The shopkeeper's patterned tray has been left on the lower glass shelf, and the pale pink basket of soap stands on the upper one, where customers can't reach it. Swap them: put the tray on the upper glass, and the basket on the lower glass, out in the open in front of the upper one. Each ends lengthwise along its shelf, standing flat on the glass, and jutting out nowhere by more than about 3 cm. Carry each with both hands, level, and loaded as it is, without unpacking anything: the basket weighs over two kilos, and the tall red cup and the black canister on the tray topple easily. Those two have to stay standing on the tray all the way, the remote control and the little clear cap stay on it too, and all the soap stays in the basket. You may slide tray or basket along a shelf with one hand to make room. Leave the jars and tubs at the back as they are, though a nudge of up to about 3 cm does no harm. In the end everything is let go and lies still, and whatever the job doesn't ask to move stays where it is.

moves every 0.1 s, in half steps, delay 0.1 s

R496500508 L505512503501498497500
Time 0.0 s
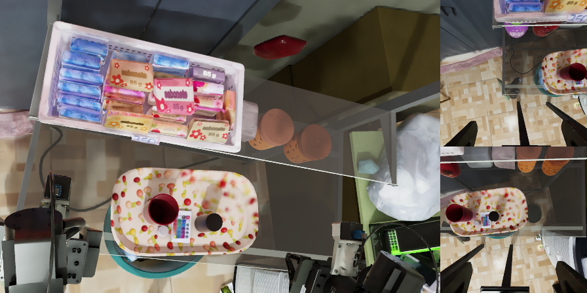C564 R621676245504589545600501490092 L505674258505589546600499491092

R493500517503500501500 L510526505503498495500
R488500533505500503490 L518546511507496489491
R484498547507500502490 L528554510513494483491
R484498543505502503495 L530544503511494482500
R485496545506502504490 L537548503510496480491
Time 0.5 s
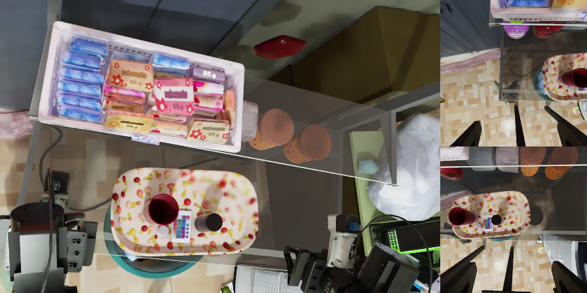C564 R619677249502589545600502492083 L506685261506588548600496494084

R483488552509504503491 L539552510513496477491
R481484559511502503500 L543562509513494475500
R479480559513504502490 L544564507510494474492
R481478559514504504490 L544564507510494474492
R481478559514504504495 L543564509510494474500
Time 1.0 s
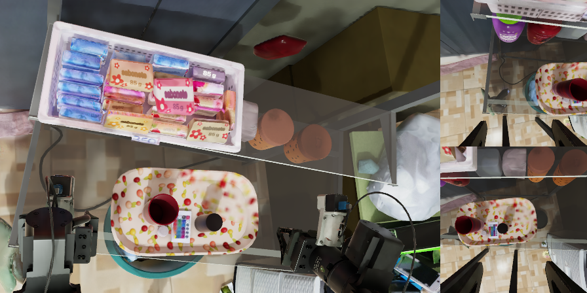C564 R615679259499588547600505493067 L512700265513582555599486497070

R482478561514504504491 L543564509510494474491
R480478561514502504491 L543564509510494474491
R480478561514502504495 L540564508510494474500
R479478559513502502490 L540564508508494474491
R477478560514504504491 L540566508508494474491
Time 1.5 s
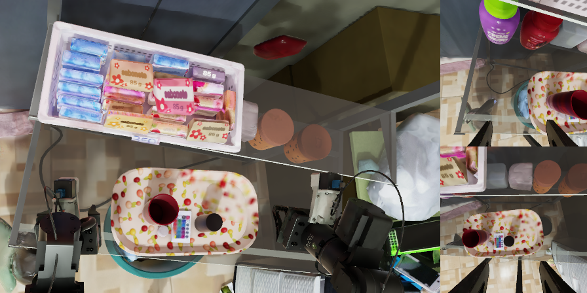C564 R611679269497586551599508493054 L518717268521575563596473500057

R478478562514504504500 L541572510507494475500
R480478561514504504490 L540582508502494474492
R480478561514502504490 L540584508500494475492
R480478561514502504495 L538582507500494475500
R478476562514502504491 L538582507500494475491
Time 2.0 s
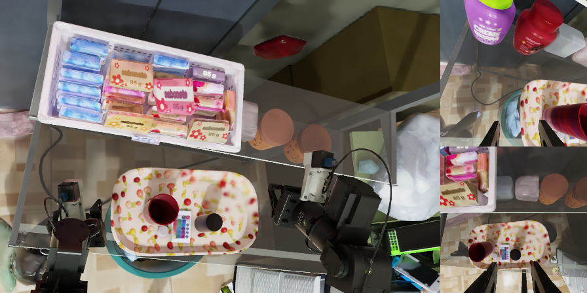C564 R607679280495583555599510494038 L524732273527565571592460501043

R475478561514502504491 L535584505500494475491
R477478560514502504495 L535586505500494475500
R474490569513502502494 L534586502495496478495
R473498578511502503495 L531584498491496484500
R473504567509502501500 L525564498492498488500
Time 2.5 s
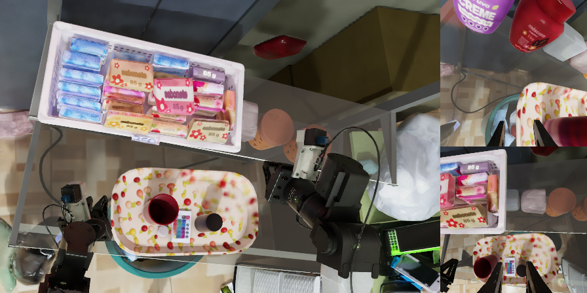C564 R603679291493580559599512495026 L531749276533556576585447502032

R477508560507504502500 L516546499493498492500
R481502550509504501500 L511528501494500496500
R484496547511504501500 L509518503495500497500
R486496540508504499500 L509508508
R489494537506504500500 L509504510500502500500
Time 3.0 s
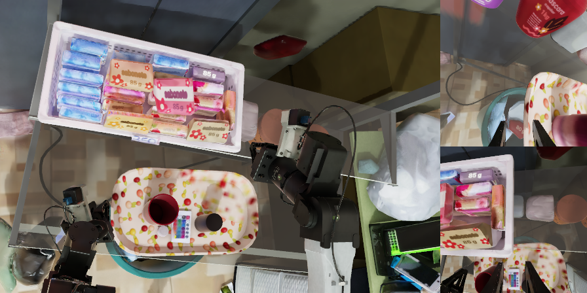C564 R599685301493580559599513495025 L533758274535560572583445506030

R489490531508502499500 L508500512
R490490528509502501500 L509498516
R490490526509502501500 L509500516502502499500
R490494526506502500500 L507500517
R488498529 L507498517
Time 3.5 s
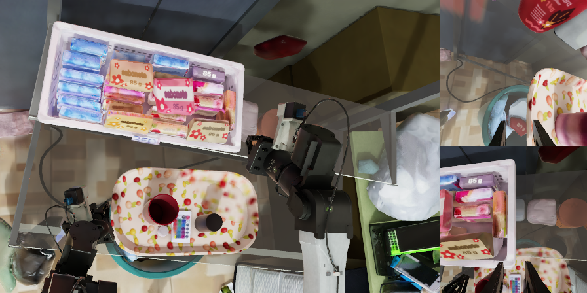C564 R598687304493580560599513494025 L534760273535561571583445507030

R490494528 L507500515502502499500
R493486523506502500500 L507496517
R494480519509502501500 L507492517
R495478516509502501500 L507494515
R494482513506502500500 L506494513
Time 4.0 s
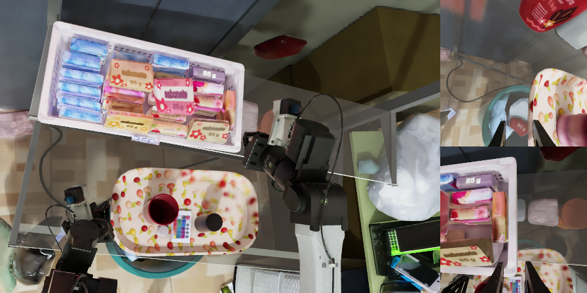C564 R597689306493580559599513494025 L534761274535562570583445507030

R494482513506502500500 L506494513
R495486512506500500500 L506496511
R498494507 L504498505
R499498504
hold
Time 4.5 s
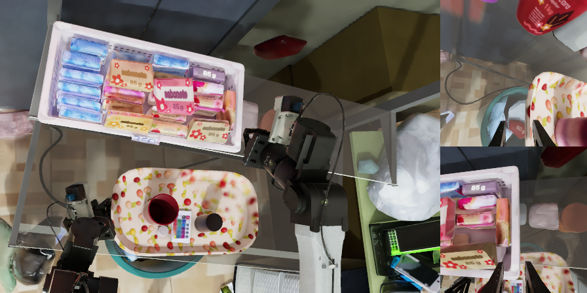C564 R597686307493578562599513494025 L535760275535561571583445506030

hold
hold
hold
L515502501500504500500
L530504501500508500500
L532514500497510499500
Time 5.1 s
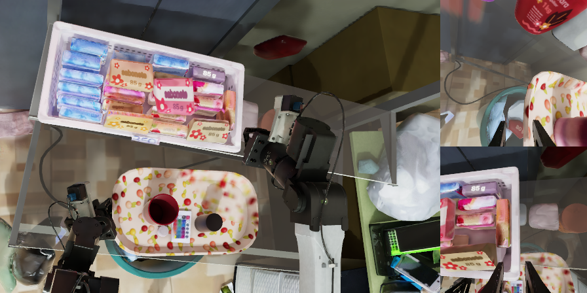C564 R597686308493578562599513494025 L536760276537561571583445504030

L523524499494508500500
L516526499494504500500
L516524497494504500500
L514522498496504499492
L510520499496502499492
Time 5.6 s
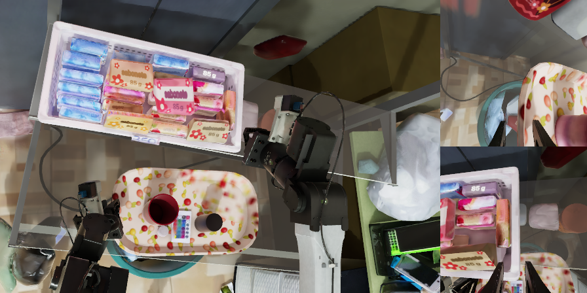C564 R597686308493578562599513494025 L541765276539563567584445502028

L506512500498502501488
L504502501500502500492
hold
hold
hold
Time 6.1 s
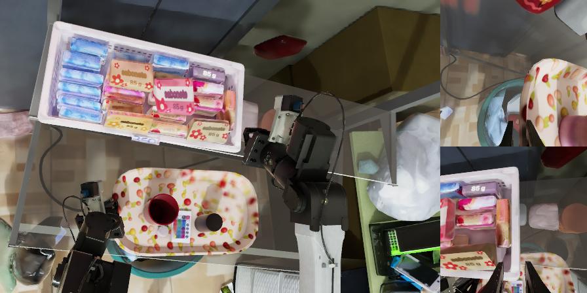C564 R597686308493578562599513494025 L542767276540564565584446502015

hold
L500500500500500500485
L500500500500500500485
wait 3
L492502501
L484502501
L467502502
L451502503
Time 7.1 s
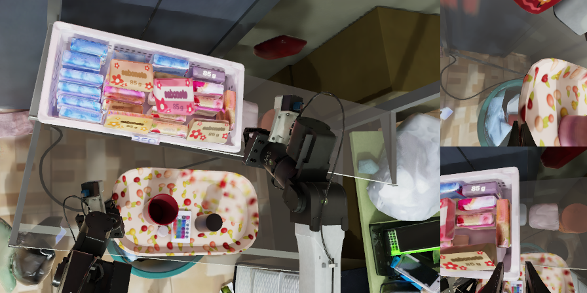C564 R597686308493578562599513494025 L541767276540564565584446501004

L432502505
L425502503
L425502501
L424502499
L427500501
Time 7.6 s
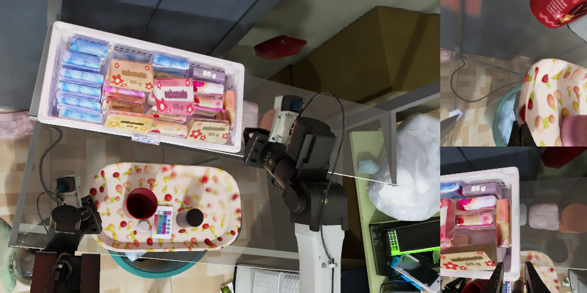C564 R597686308493578562599513494025 L527767278538564566585447502004

L427498501499504496497
L453498496499504496497
L456498495
L459498496498502494497
L453498498498500494497
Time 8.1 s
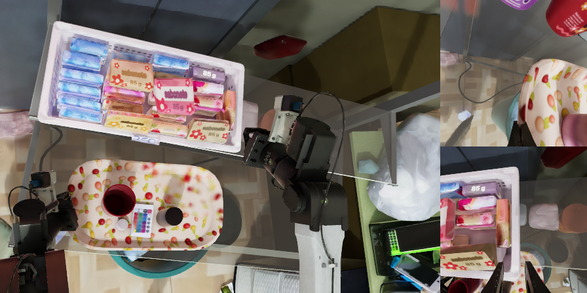C564 R597686308493578562599513494025 L515767280539564566585448500004

L467498496498498494497
L473498496498498494497
L477498495498500492497
L474498498498498492497
L476498497498498492497
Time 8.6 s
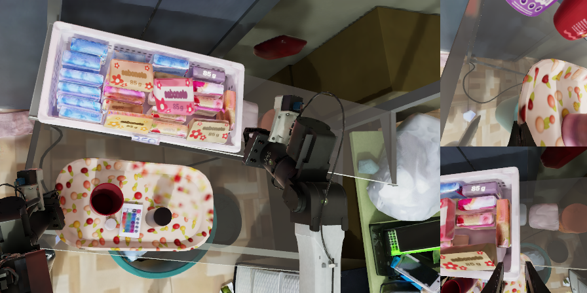C564 R597686308493578562599513494025 L508767280539565565586448499004

L480498496498498492497
L482498495499498492497
L482498497499498492497
L484500497498498492497
L491500497498498492497
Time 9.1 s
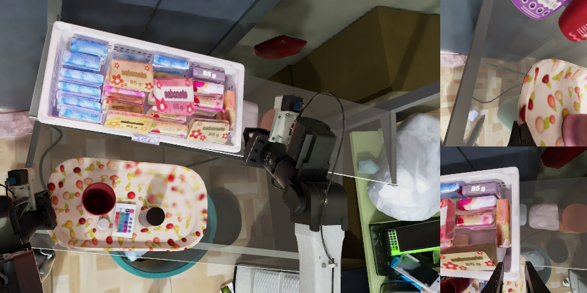C564 R597686308493578562599513494025 L504767280539565565586449499004

L494500496498498492497
L497498497497498490497
L497498497497498490497
L499498496499496492497
L499500496499496490497
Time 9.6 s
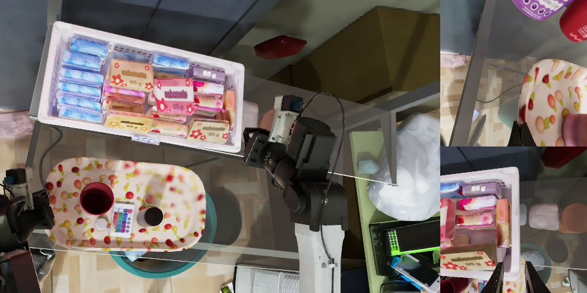C564 R597686308493578562599513494025 L503767281539565565586449499004

L501500496497496490497
L503500495498498492497
L505498496498498492497
L507498496498500492497
L507498496498500494497
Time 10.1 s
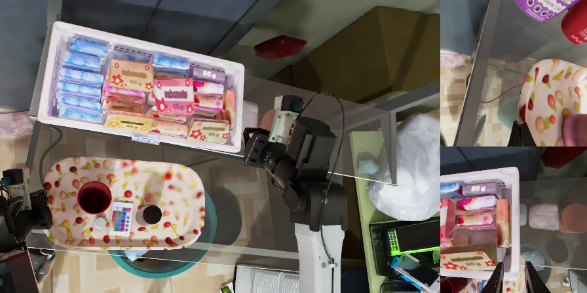C564 R597686308493578562599513494025 L503767281539565565585448501004

L507498496
L507498496
L507498496
L508498498
L506500498
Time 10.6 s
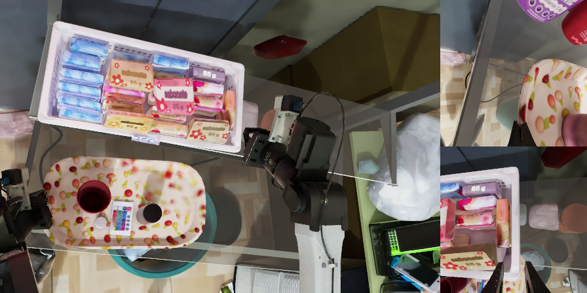C564 R597686308493578562599513494025 L503767280539565565584447502004

L506500498
L504500499
L504500499
hold
hold
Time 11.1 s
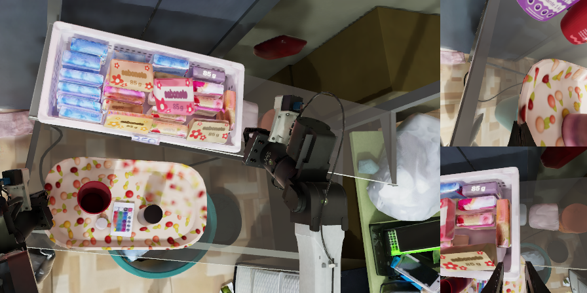C564 R597686308493578562599513494025 L503767280540564565584446502004

hold
hold
L500500500502502499514
L500500500502502499507
hold
L488504502501498510500
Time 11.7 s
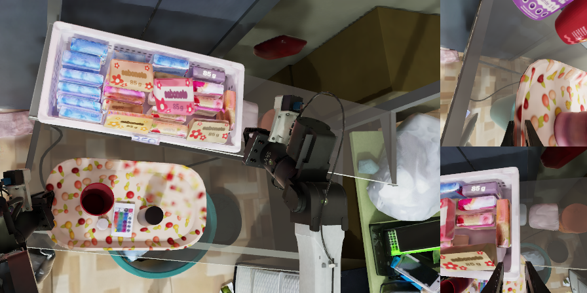C564 R597686308493578562599513494025 L505767280544563564581442501012

L489504504501498510500
L489504504501498510500
L489504504501498510500
L486498502503496510500
L486490502503496510500
L484480503504496507500
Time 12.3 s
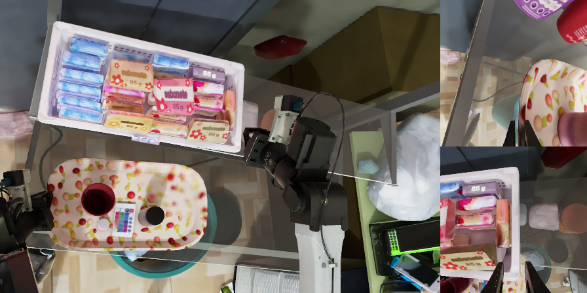C564 R597686308493578562599513494025 L504767279542563565583444501011

L479470507508496506500
L476458510511494507508
L474454511513494506508
L474440511515492508514
L471428509520492508510
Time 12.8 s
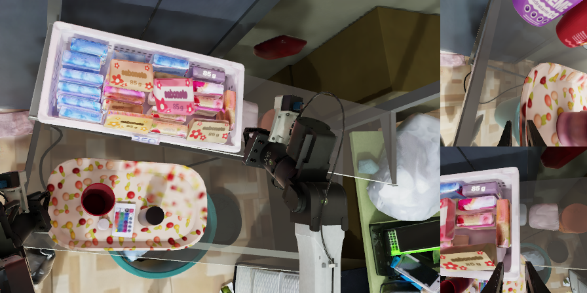C564 R597686308493578562599513494025 L502764279539562568584446501021

L476410510518494511508
L481400512514498512500
L485406513510500511500
L485404518511502513500
L483398525509502516500
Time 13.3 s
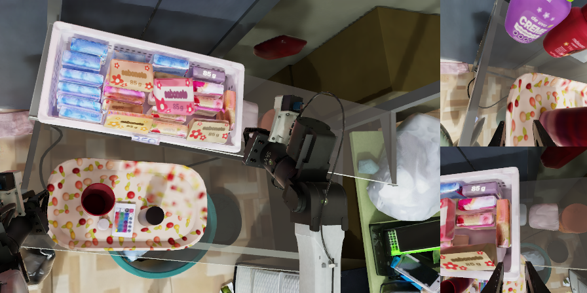C564 R597686308493578562599513494025 L500751278536561570586448500031

L483382531512502519500
L483400533514502518500
L486402530514502518500
L490402522509504516500
L492384526510504518500
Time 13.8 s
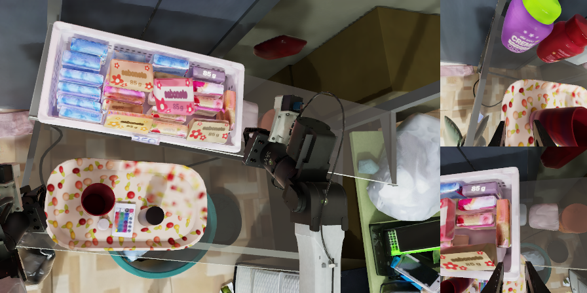C564 R597686308493578562599513494025 L498737279534564569588453500031

L493396530514504517500
L494396527514506517500
L498400520509506516500
L497382522510506518500
L495394525514504517500
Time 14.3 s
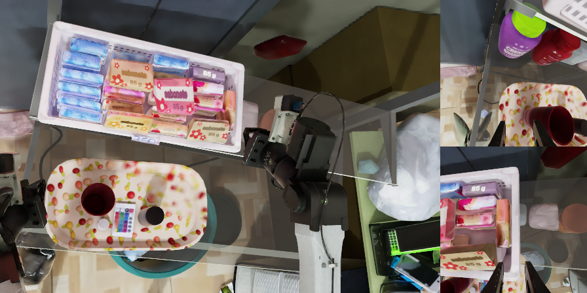C564 R597686308493578562599513494025 L497723281532568566591458498031

L495394525516504516495
L499396521509504516495
L499382523510506518500
L499398523514504517500
L498408532514504517500
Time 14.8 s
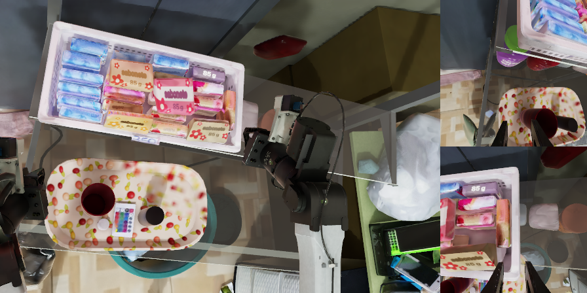C564 R597686308493578562599513494025 L497706284530569566593465495027

L502412539509502516500
L501400554512502519500
L501430542509502514500
L499448549508500512500
L499454563508498512500
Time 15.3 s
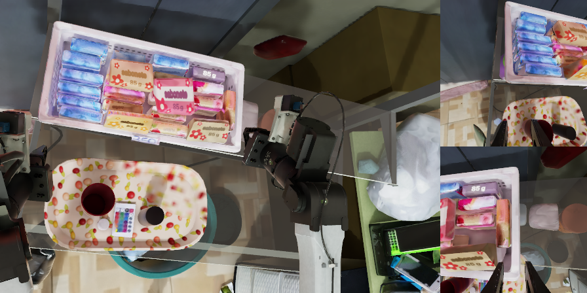C564 R597686308493578562599513494025 L497692292526567570596473491027

L502448579509498516500
L501458556508496512500
L500466559509494510500
L499468570509494510500
L502468590512494511500
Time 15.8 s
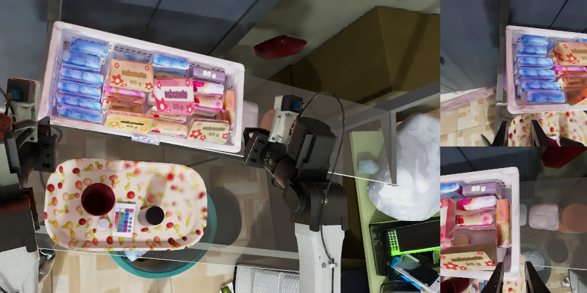C564 R597686308493578562599513494025 L497687305521566572598481489027

L503472566511494509500
L501474567511492507495
L501472575513492506495
L502472590515494508500
L503482562510494505500
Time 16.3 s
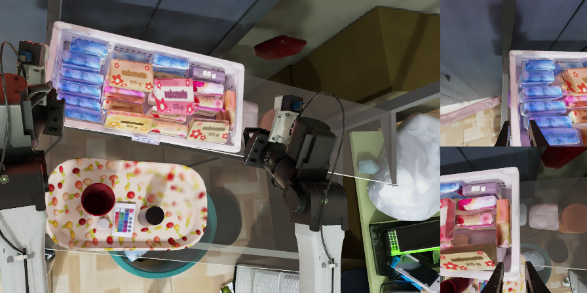C564 R597686308493578562599513494025 L498685320517563576599487489022

L503488554508494504500
R498500501 L502484552507494502500
L503484556509494501500
R497500499 L505492547506496500500
L504492539506496500500
